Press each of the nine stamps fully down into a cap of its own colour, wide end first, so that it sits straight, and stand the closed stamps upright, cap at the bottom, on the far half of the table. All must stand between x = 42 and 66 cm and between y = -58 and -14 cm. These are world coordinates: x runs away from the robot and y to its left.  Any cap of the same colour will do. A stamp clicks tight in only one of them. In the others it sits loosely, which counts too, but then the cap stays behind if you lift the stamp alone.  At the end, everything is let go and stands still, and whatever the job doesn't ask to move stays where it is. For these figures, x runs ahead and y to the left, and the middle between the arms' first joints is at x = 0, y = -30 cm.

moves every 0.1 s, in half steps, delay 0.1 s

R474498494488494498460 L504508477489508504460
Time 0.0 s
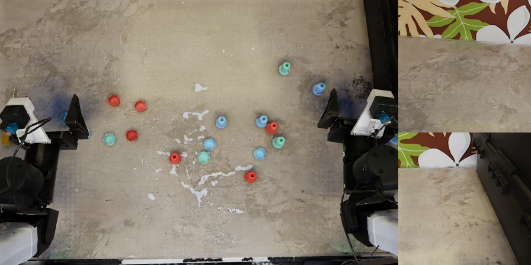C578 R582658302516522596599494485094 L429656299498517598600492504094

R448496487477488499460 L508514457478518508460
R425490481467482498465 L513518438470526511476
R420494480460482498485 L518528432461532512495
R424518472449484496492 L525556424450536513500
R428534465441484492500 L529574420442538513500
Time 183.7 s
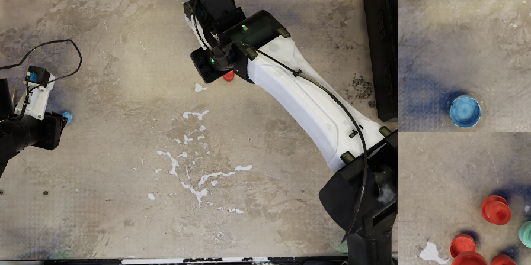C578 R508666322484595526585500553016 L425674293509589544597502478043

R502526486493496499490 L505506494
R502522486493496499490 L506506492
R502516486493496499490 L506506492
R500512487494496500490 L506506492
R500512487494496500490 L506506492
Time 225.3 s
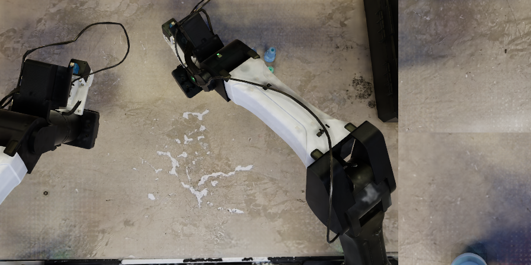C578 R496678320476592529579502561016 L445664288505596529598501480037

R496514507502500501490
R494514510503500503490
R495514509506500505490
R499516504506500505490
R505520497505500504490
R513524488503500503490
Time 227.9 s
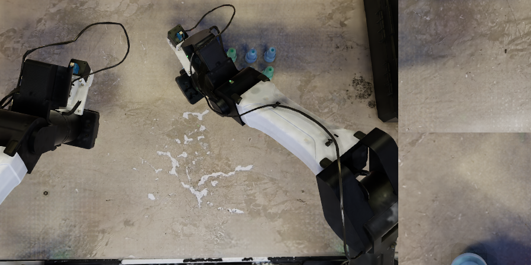C578 R495678321464582544579501561016 L445664288505596529598501480037

R539566451474500481490
R526542467482500487490
R513520482491500492490
R501496498498500499490
R503498497498500499514
R501500496498500499512
R503500497498500499510
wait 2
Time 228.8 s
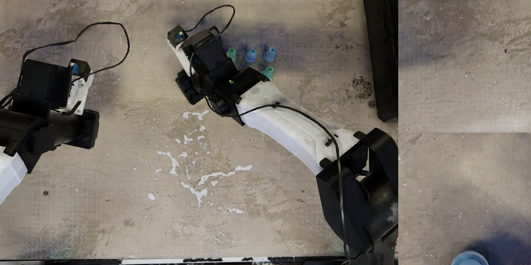C578 R495679321465583544579501561028 L445664288505596529598501480037

hold
R503470497
R504442495
R520410488497506497500
R533372486497510500500
R554372480499514502500
R570390476499518502500
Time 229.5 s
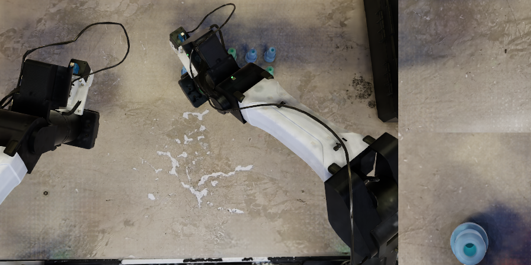C578 R499674317469587538579502561028 L445664288505596529598501480037

R580426471497520500500
R593462464491522498500
R596478461488522495500
R591472464493520496500
R587462466496520499500
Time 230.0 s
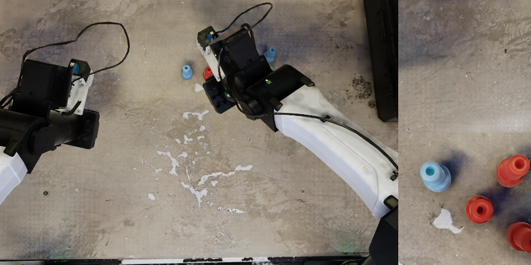C578 R513667310475590536585502553028 L445664288505596529598501480037

R587458466496520499500
R584460469496520499500
R585466467496520499500
R588470461494520498500
R586472460494518498500
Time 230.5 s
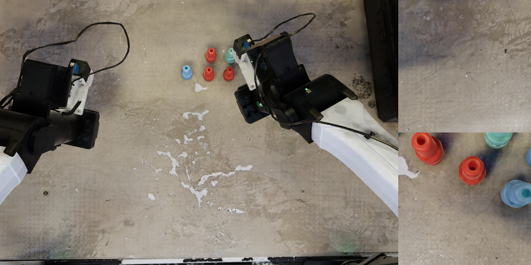C578 R529665303481593533590503544028 L445664288505596529598501480037

R585470462494518498500
R585472459494518498500
R568476466494514498500
R562478466494512498500
R556478468497510497500
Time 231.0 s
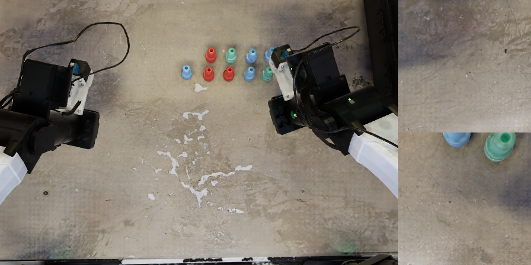C578 R544663296487595529594502534028 L445664288505596529598501480037

R547480472497508497500
R542478475498506499500
R535480480500506500500
R535484480
R531484482
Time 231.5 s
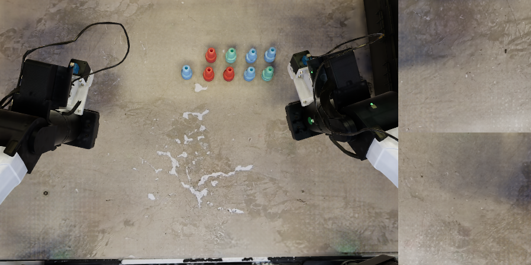C578 R552663292491596526596502529028 L445664288505596529598501480037

R526484485
R520486488
R515484492
R510488495
R507492498
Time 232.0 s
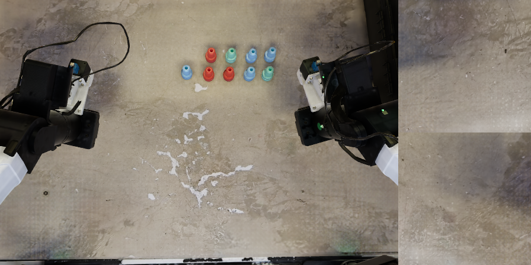C578 R556664290492597525596501528028 L445664288505596529598501480037

R504492498
R502486504507500504500
R499480507507500504500
R499478507507500504500
R499478507507500504500
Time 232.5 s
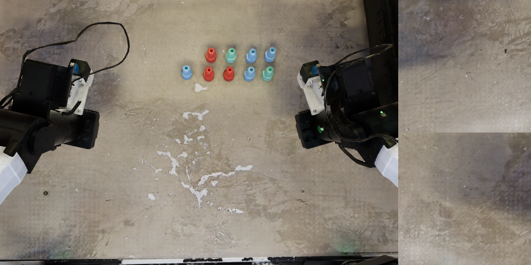C578 R557666289493597523596500528028 L445664288505596529598501480037

R499478507507500504500
R499478507507500504500
R499478507507500504500
R499478507507500504500
R499478507507500504500
R499482507507500504500
R500488506
R499494504
R499498504
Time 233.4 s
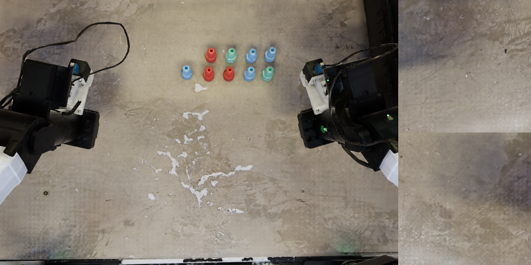C578 R557664289492596526596501528028 L445664288505596529598501480037

R499498504
R499498504
R499498504
R499498504
R499498504
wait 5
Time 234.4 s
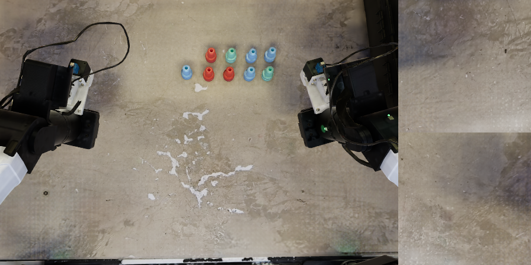C578 R557664289491596527596501528028 L445664288505596529598501480037

hold
hold
hold
hold
hold
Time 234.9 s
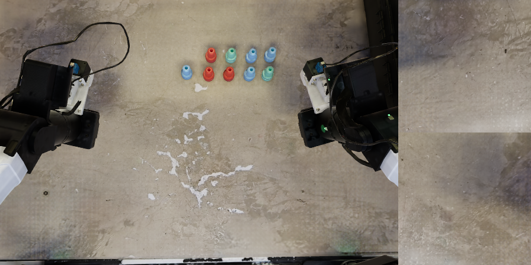C578 R557663290491596527596501528028 L445664288505596529598501480037

hold
hold
hold
hold
hold
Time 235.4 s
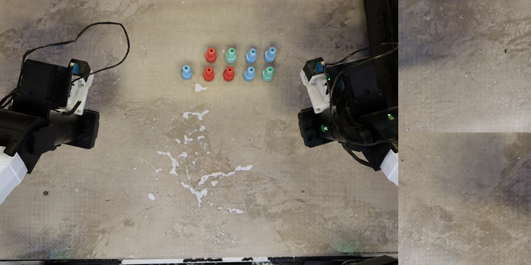C578 R557663290491596527596501528028 L445664288505596529598501480037

done
